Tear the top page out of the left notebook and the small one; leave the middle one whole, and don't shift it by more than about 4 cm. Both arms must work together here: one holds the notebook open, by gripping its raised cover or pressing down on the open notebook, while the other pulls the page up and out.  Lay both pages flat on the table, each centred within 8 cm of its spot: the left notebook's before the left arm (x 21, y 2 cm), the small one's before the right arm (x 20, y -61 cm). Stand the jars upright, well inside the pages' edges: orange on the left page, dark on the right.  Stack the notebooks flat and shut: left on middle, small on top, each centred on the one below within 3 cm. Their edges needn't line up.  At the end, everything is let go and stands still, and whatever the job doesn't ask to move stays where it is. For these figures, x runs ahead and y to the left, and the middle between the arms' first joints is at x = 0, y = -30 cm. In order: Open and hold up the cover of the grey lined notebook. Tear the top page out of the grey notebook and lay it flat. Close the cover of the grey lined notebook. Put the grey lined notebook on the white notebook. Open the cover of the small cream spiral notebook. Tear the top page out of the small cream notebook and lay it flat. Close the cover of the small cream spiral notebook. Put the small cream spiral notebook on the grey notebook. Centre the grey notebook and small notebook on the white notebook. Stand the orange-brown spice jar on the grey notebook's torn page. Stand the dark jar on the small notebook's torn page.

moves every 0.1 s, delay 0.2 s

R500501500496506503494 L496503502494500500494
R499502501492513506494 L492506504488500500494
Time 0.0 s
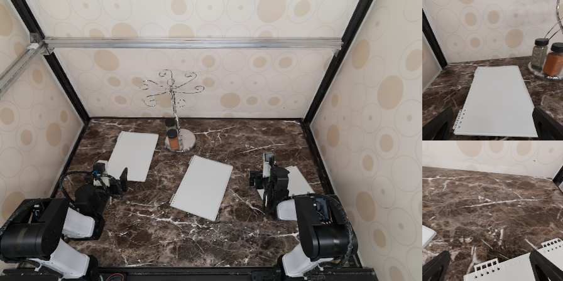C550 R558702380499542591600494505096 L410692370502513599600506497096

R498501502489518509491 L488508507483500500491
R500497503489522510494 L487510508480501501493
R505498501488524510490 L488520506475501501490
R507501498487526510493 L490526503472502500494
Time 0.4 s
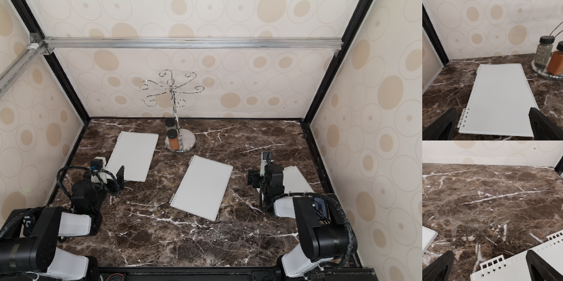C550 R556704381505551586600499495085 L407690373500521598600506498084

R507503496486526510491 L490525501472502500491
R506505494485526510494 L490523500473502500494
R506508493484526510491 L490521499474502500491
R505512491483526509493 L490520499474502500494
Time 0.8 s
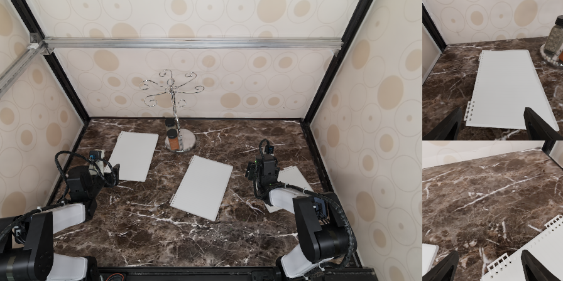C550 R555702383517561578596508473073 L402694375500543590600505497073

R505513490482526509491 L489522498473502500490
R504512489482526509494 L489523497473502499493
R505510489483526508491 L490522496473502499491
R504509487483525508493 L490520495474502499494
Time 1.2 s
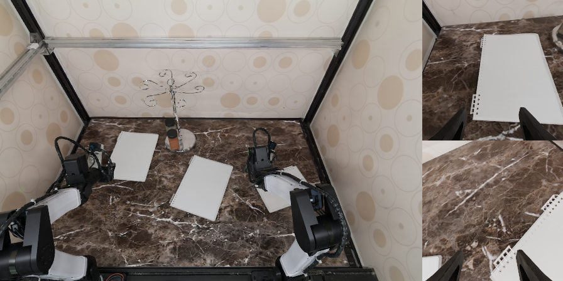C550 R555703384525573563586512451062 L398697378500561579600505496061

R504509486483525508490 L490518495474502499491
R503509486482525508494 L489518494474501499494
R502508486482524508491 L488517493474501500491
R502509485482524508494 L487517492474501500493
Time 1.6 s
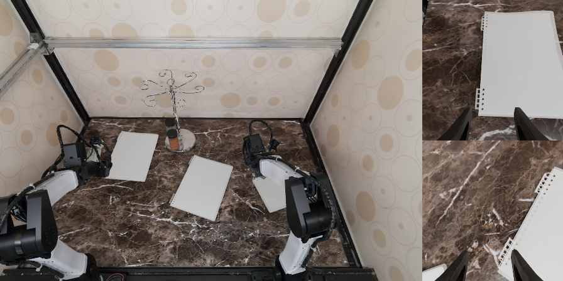C550 R555704384530583546572512431050 L395700380501577564600503494050

R502508483482523508491 L487516490475501500490
R502508483483520507494 L488514489477500500494
R503507483484518506500 L490513488479500500500
R504505483488513504500 L494510487484500500500
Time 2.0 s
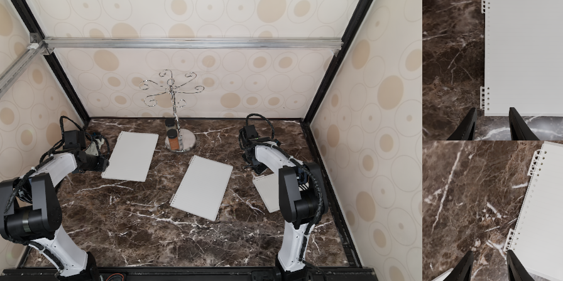C550 R553705385529591530556509417039 L391704382502588548600501493038

R504505484488512504493 L493508488485500500494
R503504485488512504493 L492508489485500501494
R502503490488513504500 L490507493485500501500
R502504489489512504500 L491507492486500501500
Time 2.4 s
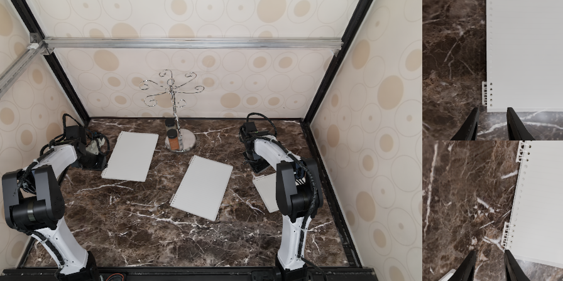C550 R553706384527594519545505411032 L390705382503593537600500493032

R503504487490509502500 L493506489488500500500
R503503485492506501500 L495504488491500500500
R504502487493504499500 L497502489493500500500
R504501490494503499500 L497502491494500500500
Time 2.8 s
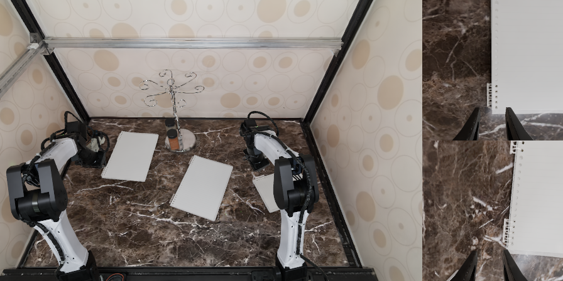C550 R552706383525596512538502407032 L389707383502595530600500493032

R504501491495502499500 L497501493495500500500
R504501492495502499500 L497501494496500500500
R503501493496501499500 L497502494497500500500
R503501495497501499500 L498502495
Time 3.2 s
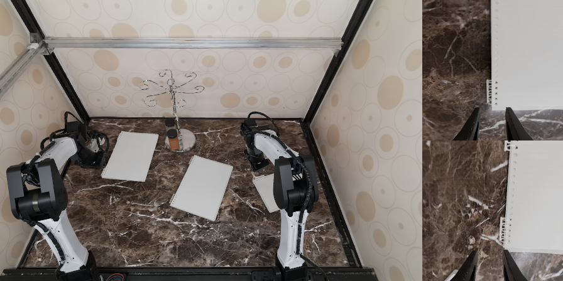C550 R553706382525596509536500407032 L388707382502596527600500493032

R501501497 L499501497
hold
hold
hold
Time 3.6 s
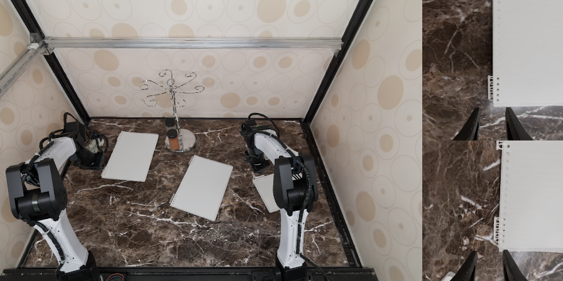C550 R553707381525596506535497407032 L388707380502597525600500493032

hold
R503509498 L499510502
R506517496 L499517503
R506518495 L499519502
R506518496 L500520501
R504514500 L500518500
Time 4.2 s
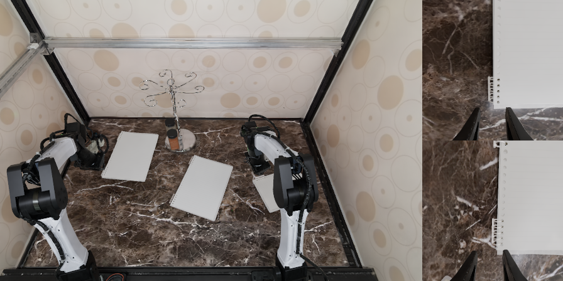C550 R555711379526596504534495406032 L388710381502597525600499493032

R503514500 L500516501
R503512500 L500515500
R502508501 L500512500
R502507501 L500511499
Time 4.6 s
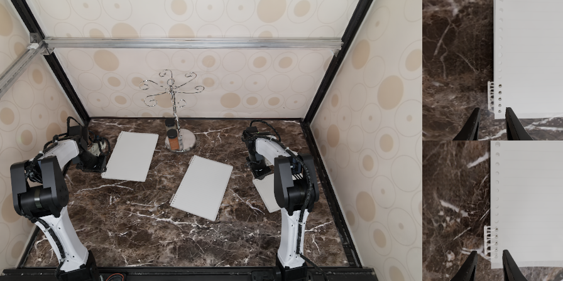C550 R556715378526597505533495406032 L387714381502597525600499493032

R501508501 L500512498
R501510500 L500514498
R501511500 L501515497
R501509499 L501513498
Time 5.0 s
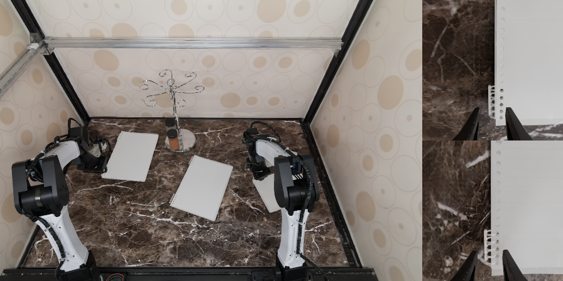C550 R556716378526596506533497406032 L387716381502597525600500493032

R501508499 L501509498
R501506499 L501506498
R501506499 L501505498
R501506498 L501505497
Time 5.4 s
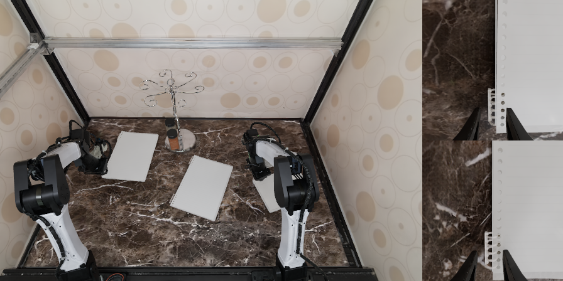C550 R556717379525596507533498406032 L387718381502597525600500493032

R501505498 L501505497
R501504498 L501505497
R501504498 L501505497
R501504498 L501505497
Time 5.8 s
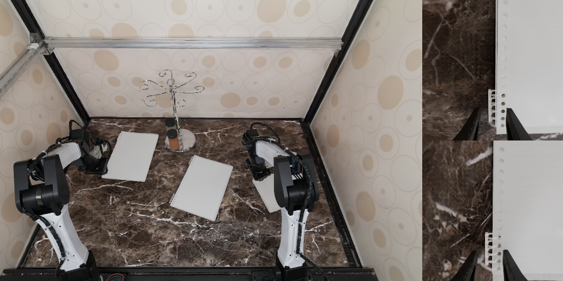C550 R556718379525596507535498406032 L387718382502597525600500493032

R501504498 L501505497
R501504498 L501505497
R501504498 L501505497
R501504498 L501505497
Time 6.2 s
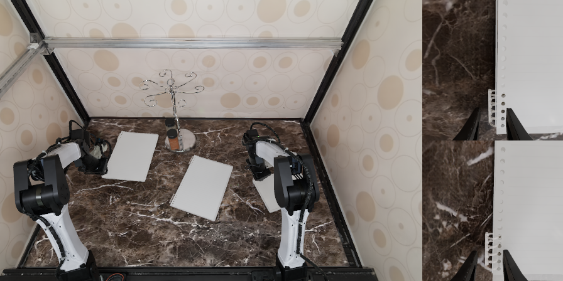C550 R556718379525596507535498406032 L387718382502597526600500493032

R501504498 L501504497
R501504498 L501505497
R501504498 L501505497
R501504498499501500468 L501504497499500500467
R501504498499501500468 L501504497499500500467
R499504503502501501488 L500504497499500501488
R498503502 L500503497499500501495
R498503502 L500503497498500501495
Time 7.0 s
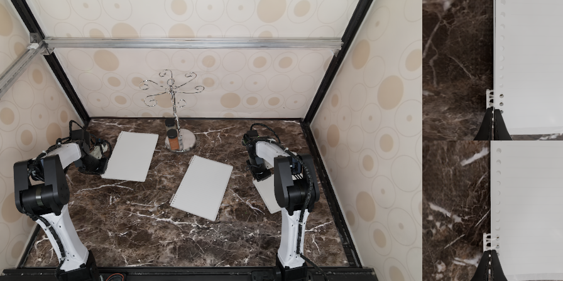C550 R557718377527596505535495407005 L387718381503597526600499492005

R498503502 L500503497499500501495
R498503502 L500503497
R498503502 L500503497
R498503502 L500503497
R498503502 L500503497
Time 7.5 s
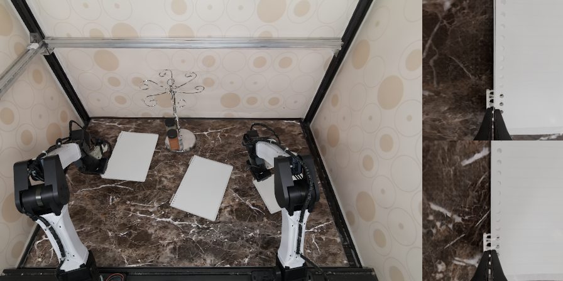C550 R557718377526596506536496407005 L387718381503596526600499492005

R498503502 L500503497
R498503502 L500503497
R498503502 L500503497
R498503502 L500503497
R498503502 L500503497
R498503502 L500503497
R498503502 L500503497
R498503502 L500503497
R498503502 L500503497
R498492502 L500495497
R498481502 L500486497
R495471503501497501496 L500479494
R492462505501493501496 L499472492
R487463506501486500496 L500466486
R483467505501479500496 L500461481500499500495
R479473503501475500496 L500465473
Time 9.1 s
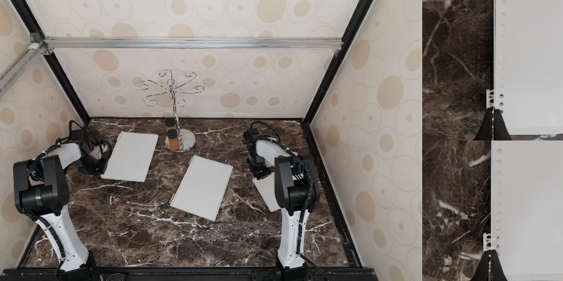C550 R556715379525597507539497408005 L387717380502597524600500493005

R475474504502472500496 L501472467503499499495
R475474507503471500496 L502481472504500499495
R476474509504471500496 L502486484506500499495
R476477509504471501496 L502492496507501499495
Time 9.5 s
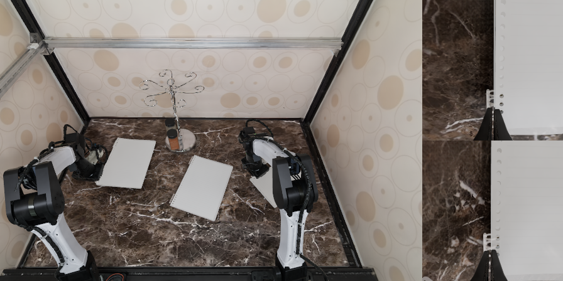C550 R550714380523597510560494420005 L387714367501598518600500495005

R476479509504471501496 L502497501507501499495
R480486508505477501496 L501498504507501500495
R485491506505484501496 L502498504505501500496
R489494505505490501496 L502496504504501499496
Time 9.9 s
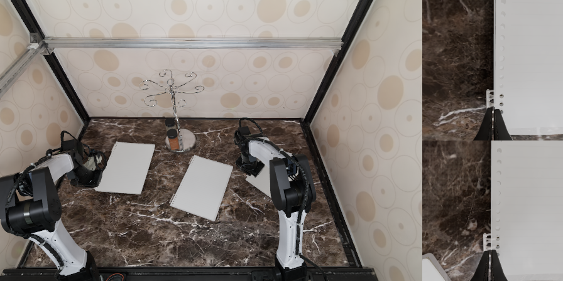C550 R545715381518597515579494438005 L387716364500598522600501495005

R492492507505494501496 L502495504503501499495
R491493505504495501496 L502496504503501499495
R492494504503496501496 L502497504503500499495
R492495502503497501496 L502497504
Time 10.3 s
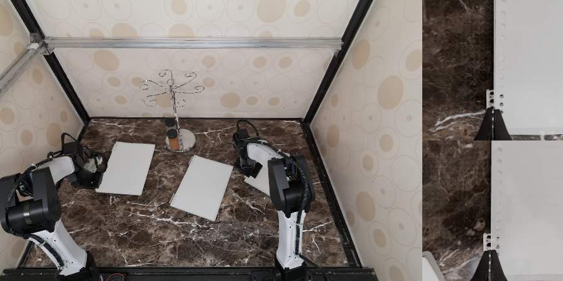C550 R544717382518597518582495443005 L387718365500597523600501494005

R492497501502497501496 L502497503
R492499500501497501496 L502498503
R493500499501497501496 L502499502
R493500499 L502499502
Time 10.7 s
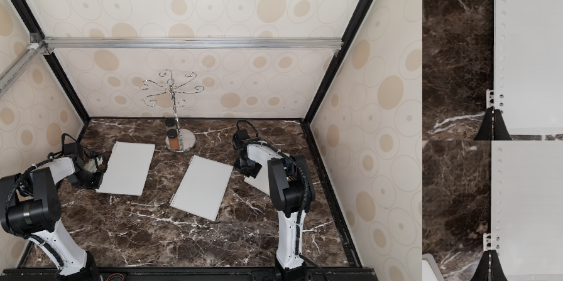C550 R544718382518597519582496444005 L387718365500597524600501494005

R493500499 L502499501
R493500499500498501521 L502498502501500499520
R493500499500498501521 L502498502501500499520
R493499499500498501515 L502498502501500499516
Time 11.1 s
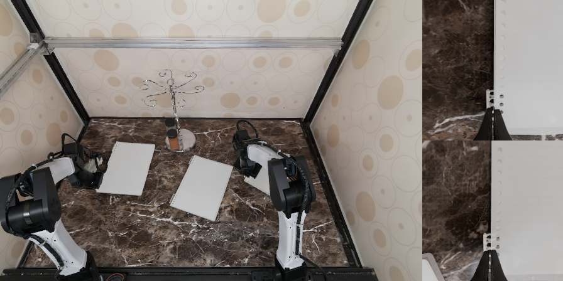C550 R544718382517596520583497444009 L387718365500597524600501494008

R495498498 L503498501
R496499498 L503498501
R496499498 L503498501
R497498498 L503498501
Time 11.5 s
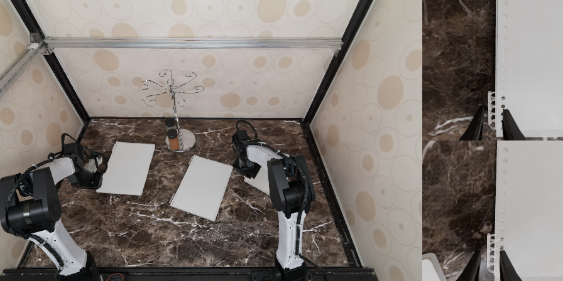C550 R543718383517596521584498445024 L387718365500597525600502494024

R498499498 L503498501
R499499499 L502498501
L502498501
L501498501
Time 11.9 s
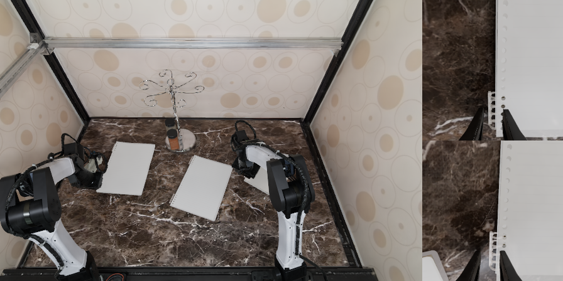C550 R542718383516596521584498446024 L387718365500597525600502494024

L501498500
hold
hold
hold
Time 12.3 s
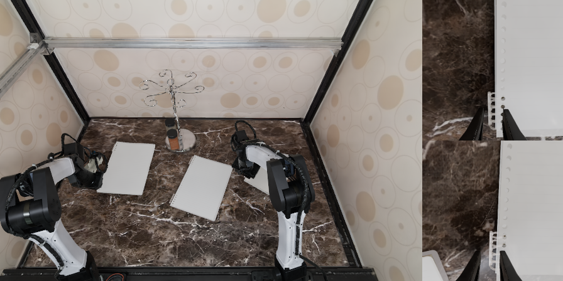C550 R542718382516596521584498446024 L387718365501597525600501494024

hold
R501498501
R501499501
R501499502 L499498501
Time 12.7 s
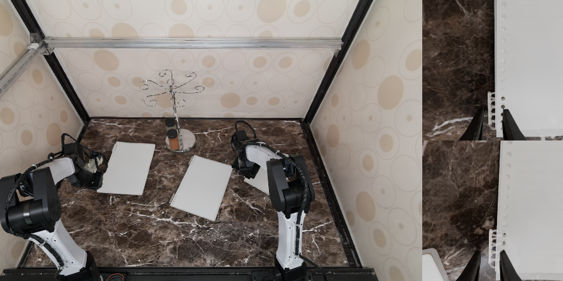C550 R542718382516597520584498446024 L387718365501597525600500494024

R501498502 L499498501
R500476501 L500480493501502502500
R499454501 L502461485502505503500
R486448500503499505500 L505461484503509506500
R473450496505497509500 L507471486504513509500
R468460491504497511500 L507490487502514509500
R461472490504496513500 L507503486500515511506
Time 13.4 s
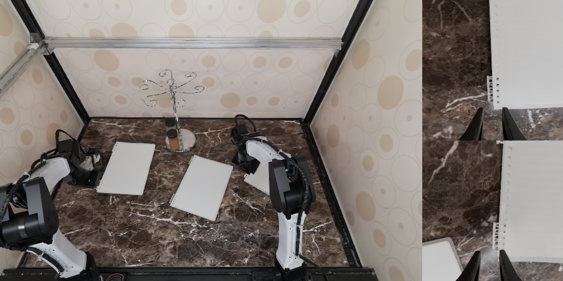C550 R539708382513597520585500447024 L388706362499595531599504490024

R458480492505497515500 L505504489501516512506
R457484493506497516500 L503500493503516513500
R454486493507497518505 L502498497505516514500
R453488496507497519505 L501498500506516514500
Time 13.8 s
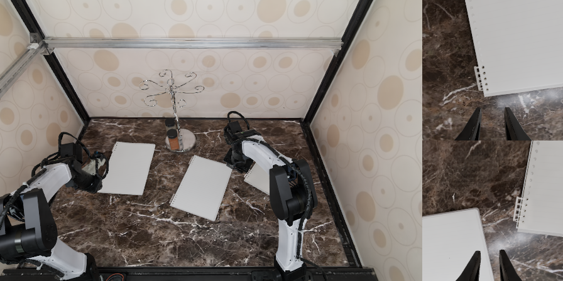C550 R527703378501598521587510452024 L393707357498596529596509475030

R452488498508497519500 L502499500506515514500
R450488499509497520500 L501500501507515514505
R449487499509497520500 L502499501507516514505
R449485500510497520500 L501499502507515514500
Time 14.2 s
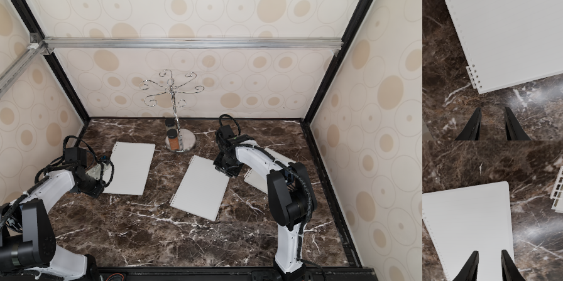C550 R513704374485597521587523456029 L396706355495594534590519462032

R448483501510497521500 L501498503508515515500
R448483501510497521500 L501499503508515515500
R449482501510497522500 L502499503507515514500
R448481501510497522506 L501498504507515514505
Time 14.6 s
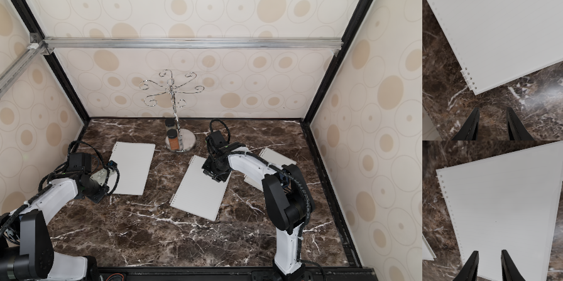C550 R499705370470592523584537461029 L398707353492592539581529450034

R448481501510497522506 L502498504508515514505
R447479502510497522500 L502498503508515514500
R446480501510496523500 L503498502508515514500
R446482501509496523500 L502497504508515514500
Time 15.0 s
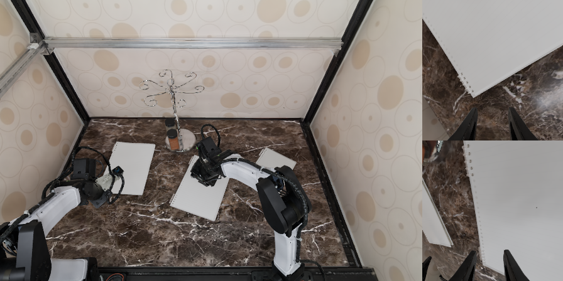C550 R485704368454585525579552467034 L401707351490589545570538440039

R448486500508496522500 L502497504508515514500
R447490500508496521500 L502497504508515514505
R447495500507496521500 L503497503508515514505
R448496500507496520500 L504497503508514514500
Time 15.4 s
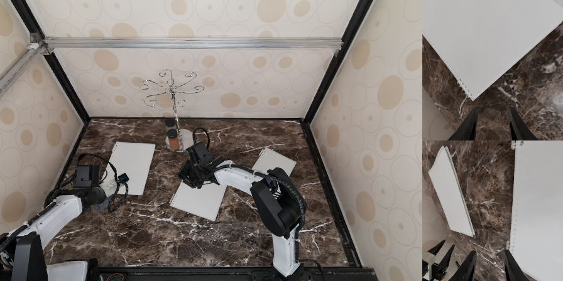C550 R470701365439574527569567473034 L403707350489586551556547432041

R449497503506496520505 L504497503508514514500
R449498505507497519505 L504498503509515514500
R452497508507497518500 L503498503508514513500
R454499513507498515500 L505500503509514514506
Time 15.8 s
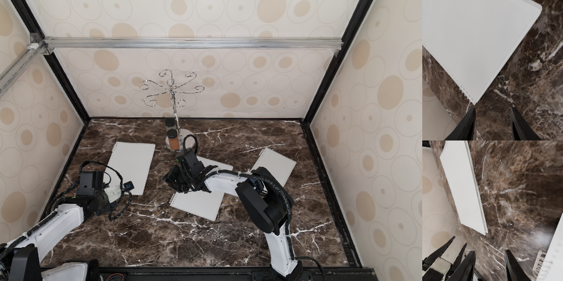C550 R456706363429566525561575477039 L406708349490582556540555427043

R459498518507499514500 L506500505509514513506
R465498519507500512500 L505502504508513513500
R475496515506500510500 L501499506508509510500
R481497511506500508500 L501501508507506508500
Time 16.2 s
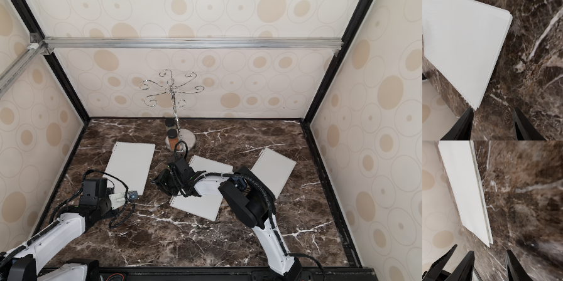C550 R445713365424560524556580479039 L410710347491579561523561424049

R484496510506500507500 L501504508507504507500
R484497510506500507500 L502507507506503506500
R486498509505500506500 L500508506505502505500
R489500507504501505500 L499506507505500504500
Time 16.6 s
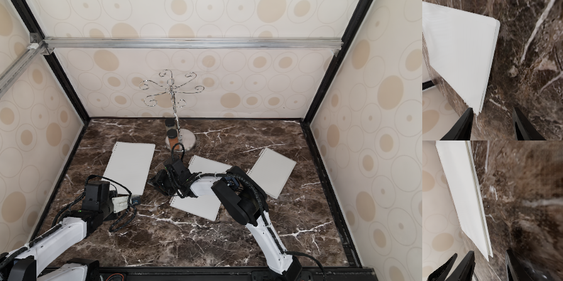C550 R442715367422558525554582480039 L411712347492577564515564425049

R491503505503501504500 L498504508505500504500
R492506504503501504500 L499505507505500504500
R493508504503500503500 L498506506504499503500
R494511503 L499506506504499503500
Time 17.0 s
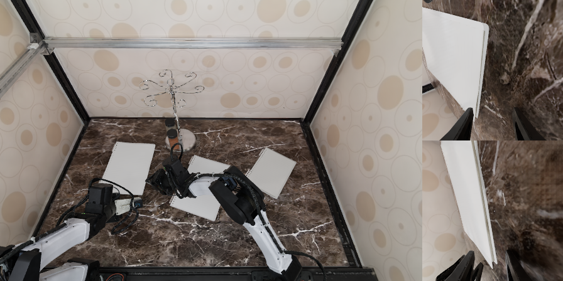C550 R440715368421555526552583481039 L412715347492576564513565425049

R496511502 L498505504503499503500
R498511501 L497505501502499503500
R499511500 L496505499501498502500
R499511500 L496505499
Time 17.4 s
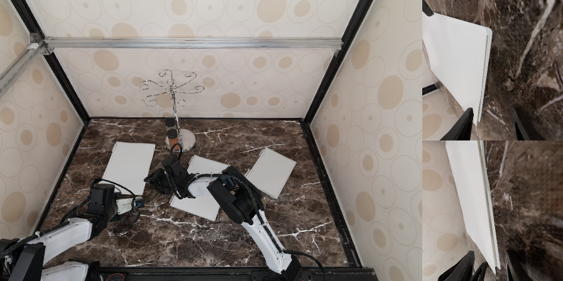C550 R439715369419553526550585483039 L413715349492574567512567427049

R500511499 L496506498
R501511499 L496506498
R503511498498501497500 L496505498
R503511498498501497500 L497506497
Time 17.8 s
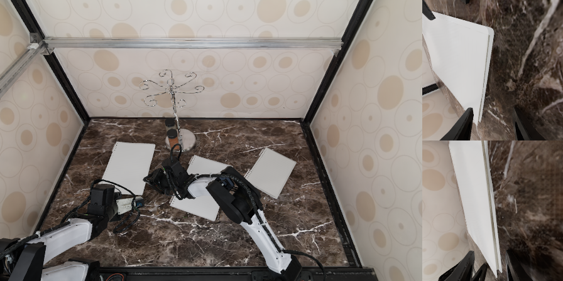C550 R437715369418550527548586485039 L413715350491573568512569428049

R504511498498501497500 L497506496498499502500
R504511498498501497500 L498506496497499501500
R504511498498501497500 L498506495497500501500
R504510498498501497500 L498506495497500501500
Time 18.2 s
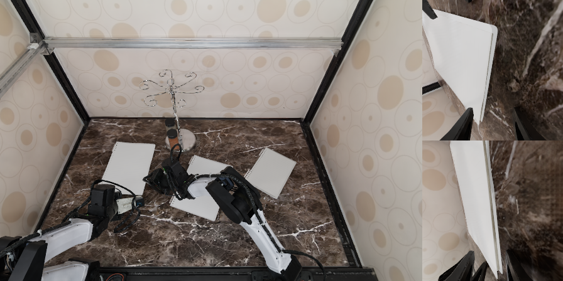C550 R437715369418550527548587485039 L412715350490572569512570429049

R503509498498501497500 L498506495497500501500
R503509498498501497500 L499506495497500501500
R503509498498501497500 L499505495497500501500
R504509498498501497500 L499504495
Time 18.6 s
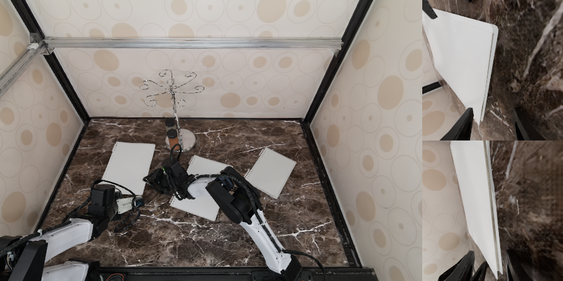C550 R437715369418550528548587485039 L412715350490571569512570430049

R504509498498501497500 L499504495
R504509498498501497500 L499504495
R504509498498501497500 L499504495
R504509498498501497500 L499504496
R504509498498501497500 L499504496
R504509498498501497500 L499504496
R504509498498501497500 L499504496
R504509498498501497500 L499504496
R504509498498501497500 L499504496
R502506499498500497500 L499504496
R500504499498500497500 L499504496
R498501500498500498500 L499503496
R497498500 L499504496
R494498501 L500504496
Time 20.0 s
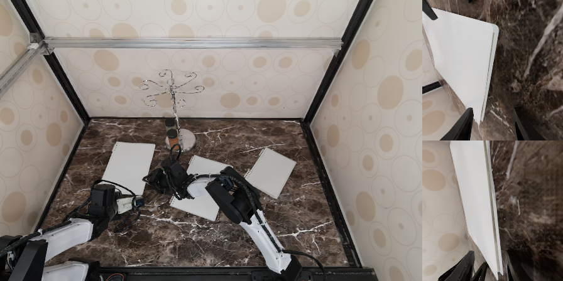C550 R437715369418551528548586485039 L412715350490571569512570430049

R491498502 L500504496
R489499503 L499504496
R489499503 L499503496
R489499503 L500503496
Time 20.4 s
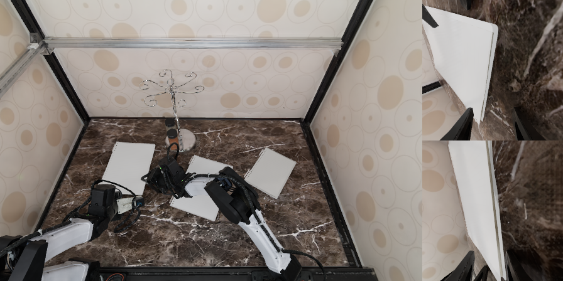C550 R434715370419552528549586484039 L412715350490571569512570430049

R489499502 L500504496
R491493501 L500503497
R494487499 L500503497
R494479499 L500503497
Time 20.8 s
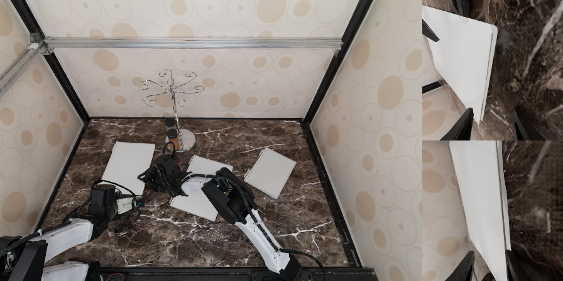C550 R431715372419552528549585484039 L412715350489572569512570429049

R493471499 L500503497
R489459499 L500503497
R485447499501499505500 L500503497
R479435501503499509500 L500503497
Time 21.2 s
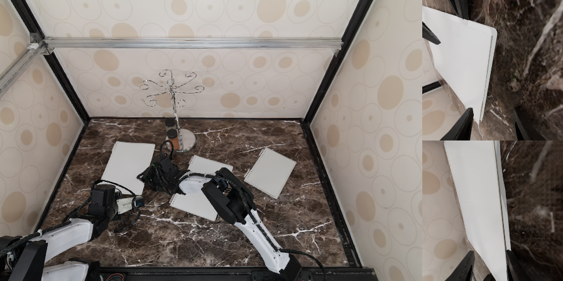C550 R431715371422557527554582481039 L412715350489572569512570429049

R473422504506499513500 L500503497
R475423507507499514500 L500503497
R480430509508499514500 L500503497
R478428510508499515500 L500503497
